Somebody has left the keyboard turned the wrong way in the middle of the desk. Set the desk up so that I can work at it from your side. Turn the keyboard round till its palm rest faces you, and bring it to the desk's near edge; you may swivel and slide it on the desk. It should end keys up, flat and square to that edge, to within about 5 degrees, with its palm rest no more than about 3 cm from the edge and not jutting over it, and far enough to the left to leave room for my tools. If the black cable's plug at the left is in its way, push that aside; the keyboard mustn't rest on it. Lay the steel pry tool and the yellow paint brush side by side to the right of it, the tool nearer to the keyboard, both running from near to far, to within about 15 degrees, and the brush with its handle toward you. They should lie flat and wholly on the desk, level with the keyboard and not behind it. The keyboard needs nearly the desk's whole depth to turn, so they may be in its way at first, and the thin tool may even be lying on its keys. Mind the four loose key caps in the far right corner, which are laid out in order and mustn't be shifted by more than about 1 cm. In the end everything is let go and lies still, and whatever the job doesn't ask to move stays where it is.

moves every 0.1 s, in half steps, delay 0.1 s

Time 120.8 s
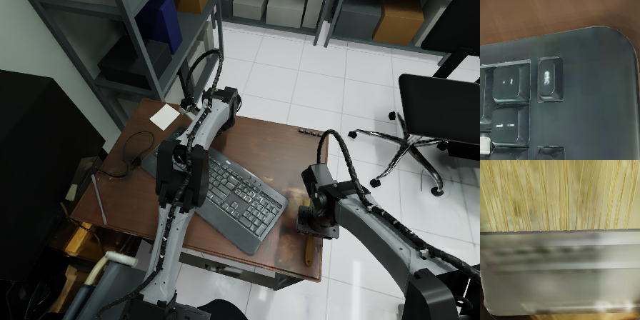C560 R553676295502600499598498480038 L461672366433574512556539573093

R506396501 L504488504
R531398491506500503500 L504488504
R554402482508500505500 L504488502
R563408479510500505500 L504488502
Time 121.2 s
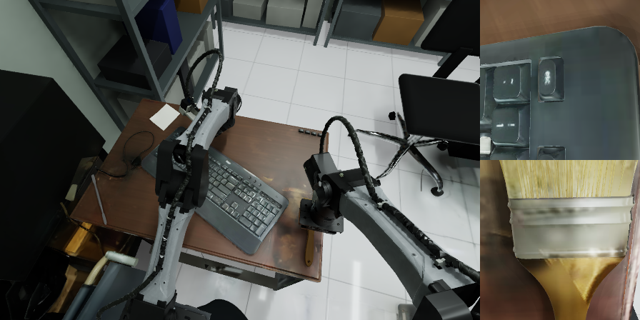C560 R554666295501600498598499480038 L461672366433574512556539574093

R579420478512498505506 L502490502
R581432476513494505506 L502496502
R583444473512492505500
R586450467512492505500 L502504500
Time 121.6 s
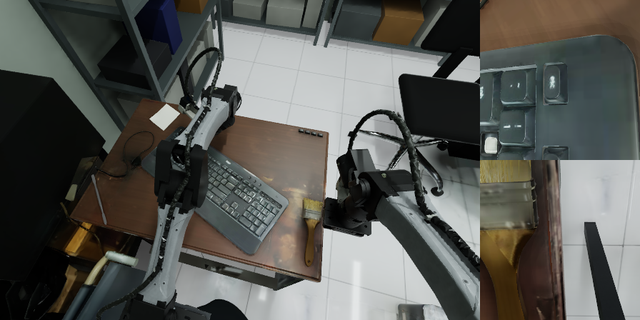C560 R567658292498600502597502477043 L461670367434574513556537574093

R582450468512490505500
R576452470513490505500 L502504500
R553456477512490503500
R543460478512488503507
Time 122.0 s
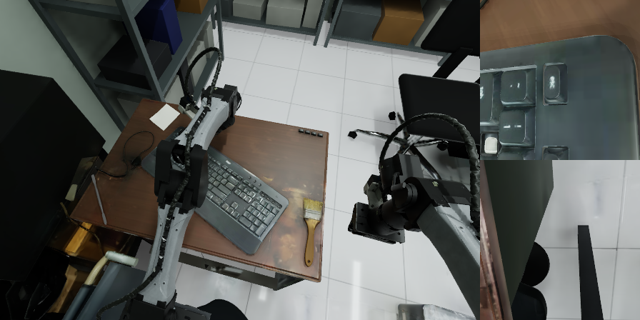C560 R578655289496600505597505476043 L461670367434574513556537574093

R536464480510490503507
R536464482510492503500 L502504500
R536464482510494501500
R528464485510494501500 L502504500
